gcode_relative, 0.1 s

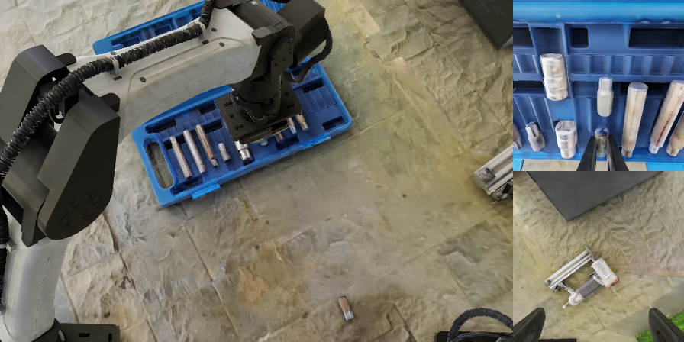R 277 -482 322, 48 -2 -87, -3 -100 1, 94. L 312 24 40, -2 0 -100, 43 -90 -1, 10. Camera -1 -2 716, 35 4 -94, 2 -100 -4

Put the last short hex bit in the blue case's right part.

T2 G91 G1 X0.0 Y0.0 Z0.0 A0.0 B0.0 C0.0 S25.3
